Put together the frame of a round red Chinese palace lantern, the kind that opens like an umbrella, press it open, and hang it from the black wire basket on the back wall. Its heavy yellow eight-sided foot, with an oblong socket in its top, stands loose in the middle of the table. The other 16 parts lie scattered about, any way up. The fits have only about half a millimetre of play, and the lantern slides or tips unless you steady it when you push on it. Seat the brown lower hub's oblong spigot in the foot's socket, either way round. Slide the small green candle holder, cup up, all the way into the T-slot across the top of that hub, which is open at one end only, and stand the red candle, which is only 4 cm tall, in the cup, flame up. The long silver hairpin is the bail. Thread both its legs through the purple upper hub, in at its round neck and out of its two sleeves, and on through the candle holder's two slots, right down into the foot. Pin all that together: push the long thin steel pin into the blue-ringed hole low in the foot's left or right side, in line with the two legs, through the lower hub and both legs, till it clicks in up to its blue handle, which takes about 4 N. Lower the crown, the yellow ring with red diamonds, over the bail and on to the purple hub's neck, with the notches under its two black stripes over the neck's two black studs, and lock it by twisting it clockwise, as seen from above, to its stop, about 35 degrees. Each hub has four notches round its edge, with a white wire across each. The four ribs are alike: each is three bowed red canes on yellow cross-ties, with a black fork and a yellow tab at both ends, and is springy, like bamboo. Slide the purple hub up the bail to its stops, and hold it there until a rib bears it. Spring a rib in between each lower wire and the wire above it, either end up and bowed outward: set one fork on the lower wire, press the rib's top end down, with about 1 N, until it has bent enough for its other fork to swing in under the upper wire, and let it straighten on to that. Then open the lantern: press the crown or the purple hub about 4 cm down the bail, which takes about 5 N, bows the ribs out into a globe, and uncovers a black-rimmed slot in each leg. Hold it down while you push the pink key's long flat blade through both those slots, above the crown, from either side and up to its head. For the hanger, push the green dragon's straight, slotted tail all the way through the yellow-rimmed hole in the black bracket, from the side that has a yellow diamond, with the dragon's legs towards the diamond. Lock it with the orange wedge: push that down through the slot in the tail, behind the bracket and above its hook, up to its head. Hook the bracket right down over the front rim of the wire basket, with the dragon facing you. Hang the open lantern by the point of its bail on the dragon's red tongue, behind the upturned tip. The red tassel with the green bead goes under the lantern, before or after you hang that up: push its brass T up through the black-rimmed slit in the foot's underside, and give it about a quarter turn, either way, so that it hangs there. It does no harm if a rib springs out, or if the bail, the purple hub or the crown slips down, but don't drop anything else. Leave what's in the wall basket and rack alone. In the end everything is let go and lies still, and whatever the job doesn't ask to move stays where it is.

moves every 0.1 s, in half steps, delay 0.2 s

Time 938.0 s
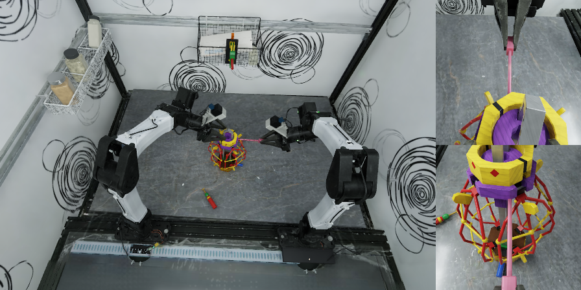C557 R544686381412548506506499600010 L510677383589545495495498400049

L504490500
L504492500
L503492499
L503492499
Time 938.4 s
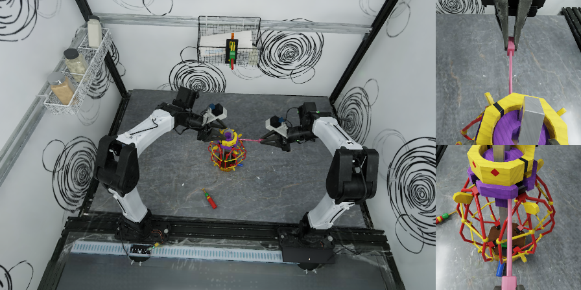C557 R544687381412548506506499600010 L511677383589545495495498400049

L503492499
R499496502 L503494499
R499494502 L501494498
R499496502 L500496500
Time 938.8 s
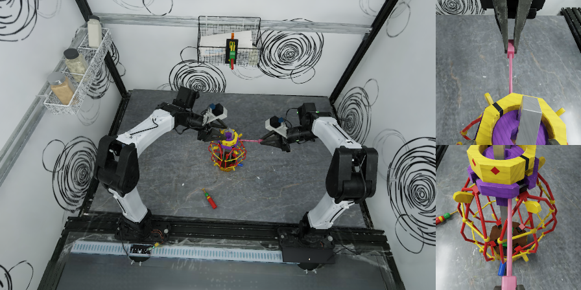C557 R544687380412548505506500600010 L511677383589545495495499400049

R499496502 L500496500
R499496502
R499496502
R499496502
hold
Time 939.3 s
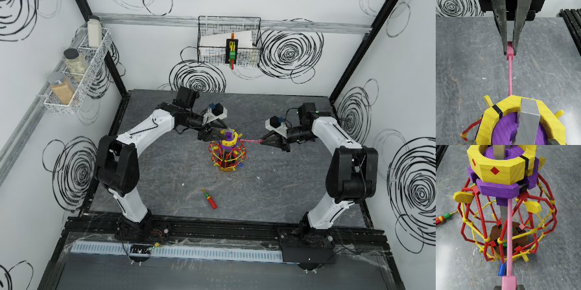C557 R544687381412548505506500600010 L511676383590543494493499400049

L498502504
L498502504
R509498500 L496504495499502502500
R517498498 L494506490498506504500
R520498492500504500491 L493506487496508503500
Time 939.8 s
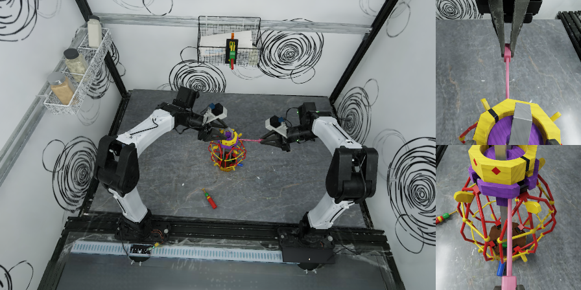C557 R544687381412548505506499600010 L511676383590543493493499400049

R521500486497506501491 L493504487496510503500
R513502480495508502491 L494506486495510502500
R508502472495508502491 L495506484495512502500
R502500470496510503491 L495506484495512502500
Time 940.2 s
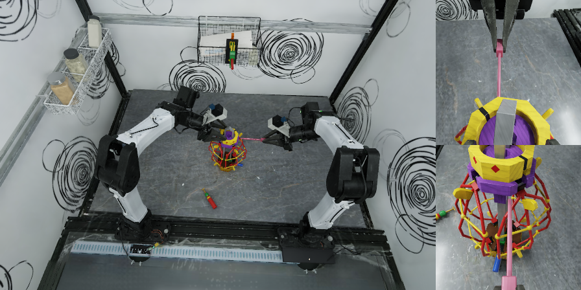C557 R547687381413548508508498600010 L511676381590543490489500401049

R502498474499512502491 L496506487495512502500
R503500477497514501491 L496506487495510502500
R503500481497514501491 L495506488493510501500
R503504481496514503491 L495506488493510501500
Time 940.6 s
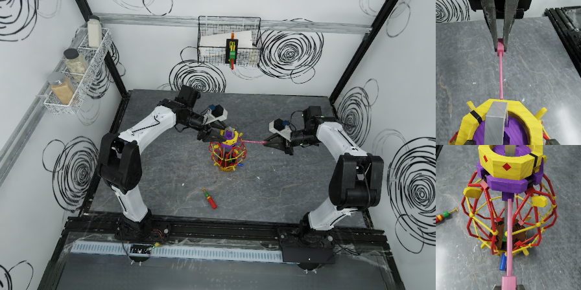C557 R547686377413547511512498599010 L511676380589543485483500401049

R503506481497514501491 L496504491493510501500
R502506479497516501491 L495504493495508502500
R501504480497516501491 L495504493495508502500
R503506486498512499491 L495504493495506502500
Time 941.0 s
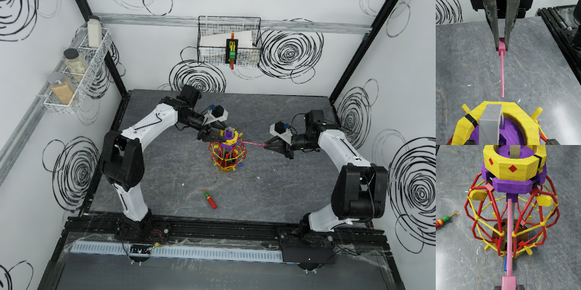C557 R547686374413546516518499598010 L512676380588543481479500402049

R503508495496508498491 L496504498495506502500
R504512500496506498491 L499504502495506502500
R504514497495504497491 L501504507495502502500
R505514496496504495491 L500506509495500502500
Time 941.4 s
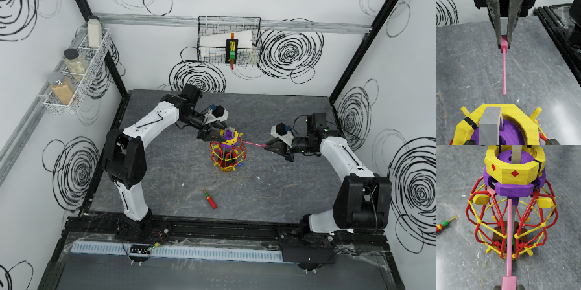C557 R547685373413545520521499598010 L512676380588543479476502403049

R503514495497504496491 L499506506493500501500
R505514496 L498504504495500502500
R504510497 L496504500493500501500
L495504497493498501500
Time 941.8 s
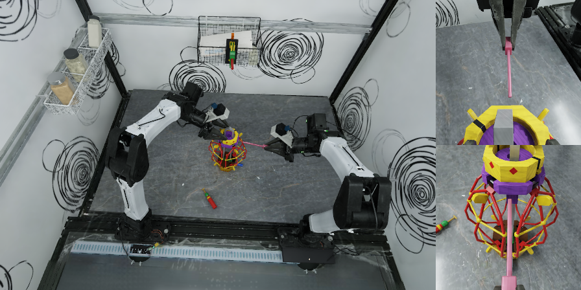C557 R547686372413546520523500597010 L513676382588543478475502403049

L495504497493498501500
L495504497493498501500
L495504497495500502500
L495504497495500502500
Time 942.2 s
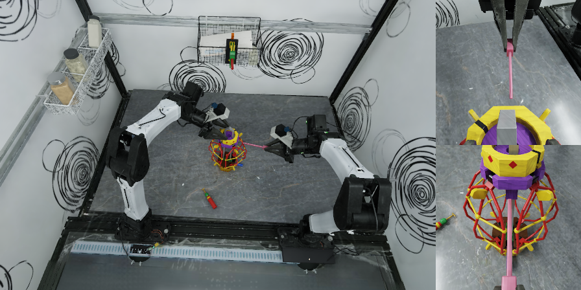C557 R547686373414547521523499597010 L513676382588543478475502403049

L496506498495498502500
L498504499
hold
hold
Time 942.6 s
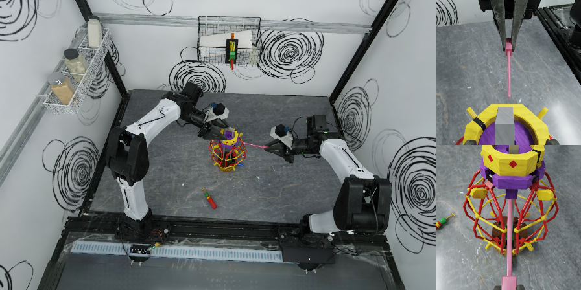C557 R547687373414547521523499597010 L512676381588543478475500403049

hold
hold
hold
hold
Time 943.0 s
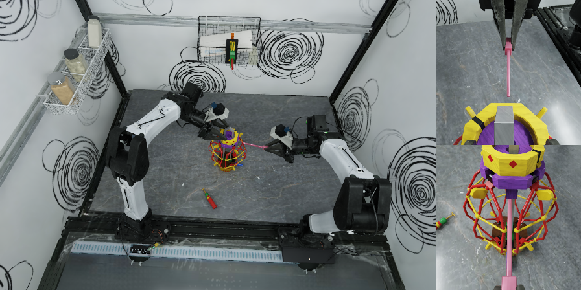C557 R547687373414547521523499597010 L512676381587543477476499403049

hold
L501500503
L500498504
L501500507
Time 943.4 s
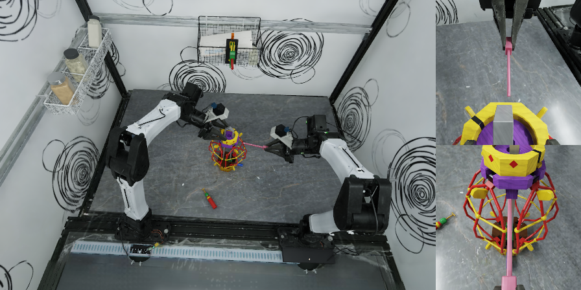C557 R547687373414547521523499597010 L513676381588543478476499403049

L502500510
L503502508
L503502508
L503508508
L503512508
L500520509
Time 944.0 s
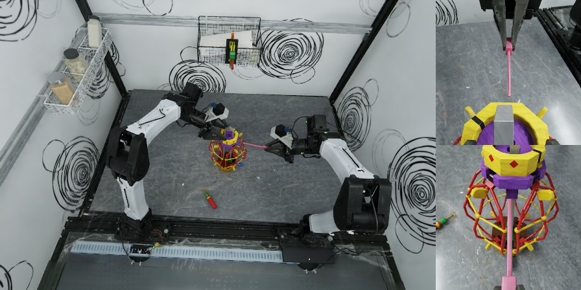C557 R547687373414547521523499597010 L513676382588542478476499403049

L500526509
L499532506
L499538506
L499544506499500506500
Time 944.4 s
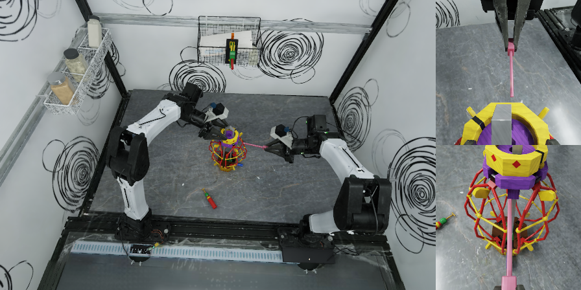C557 R547687373414547521523499597010 L513677382589540478475500403049

L496550507499498511500
L496556507499498511500
L496558507498498512500
L496554507498498512500
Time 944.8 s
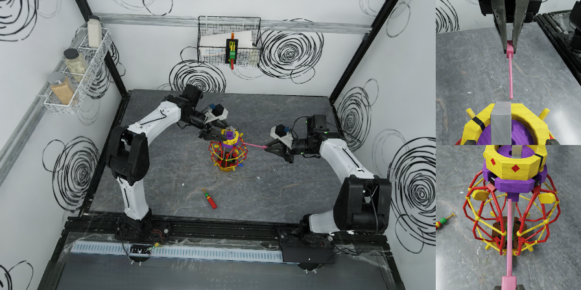C557 R547687373414547521523499597010 L513678382589538477475501403049

L495554509500498513500
L495556506500498513500
L495556506500498513500
L495558506499496515500
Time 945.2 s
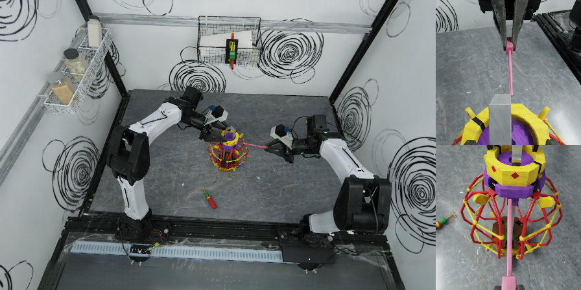C557 R547687373414547521523499597010 L513680382590537476474501403049

L494558508499496515500
L494554508499496515500
L494550508498496517500
L495548509498496517500
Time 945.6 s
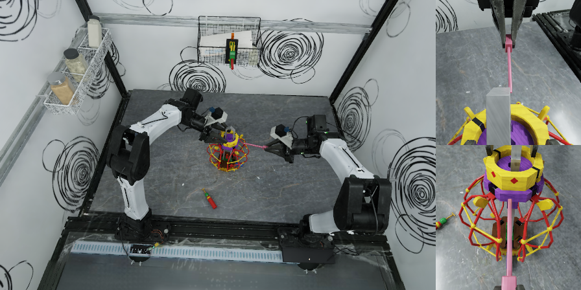C557 R547687373414547521523499597010 L513681382590537476474501403049

L495548509498496517500
L495548509498496517500
L494548508498496517500
L495544506499496515500
L495532504500496513500
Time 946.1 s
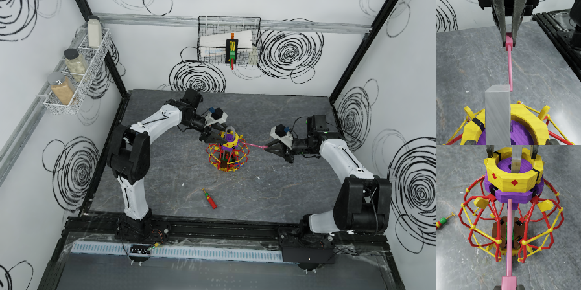C557 R547687373414547521523499597010 L513683382590537476474500403049

L496522503502498510500
L497510501502498505500
L497506501
hold
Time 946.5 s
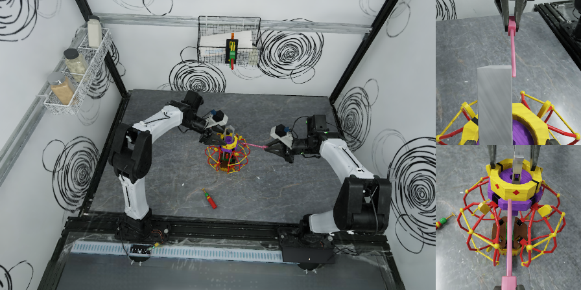C557 R547687373414547521523499597010 L513686383588541477475499403049

hold
hold
hold
R502500505498502499491 L500498500502500501460
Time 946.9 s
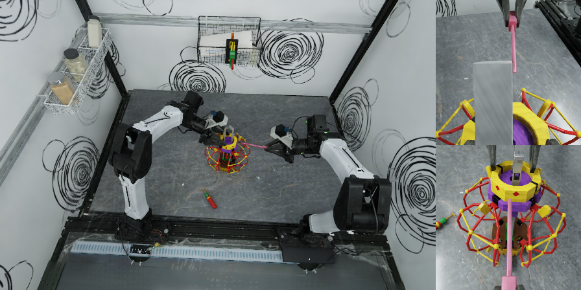C557 R547687373414547521523499597010 L513687383588542477475499403049

R503500513497506496491 L500498500500500500460
R495498518499506497491 L499498497497500501469
R491494522502506496491 L500498496496500500489
R485494524502504496491 L500496496496500500490
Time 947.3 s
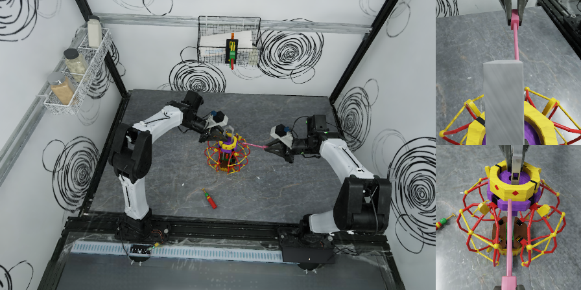C557 R547687373414547522525501597010 L513687383588543478476501403011

R482496522 L500496496497500501490
R479496523 L500496496
R477498522504504497491 L499496497
R484498521504504497491
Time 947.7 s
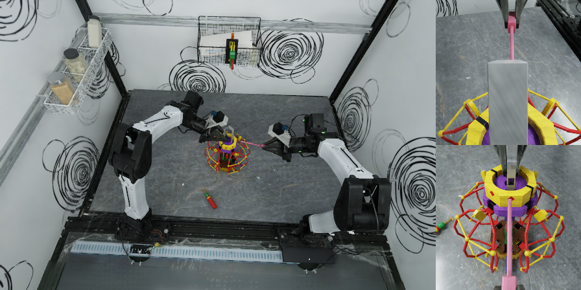C557 R545686374414547521525501597010 L513687383588542478476500403010

R486502518504504497491
R486506513
R486508511
R486506509502500496491
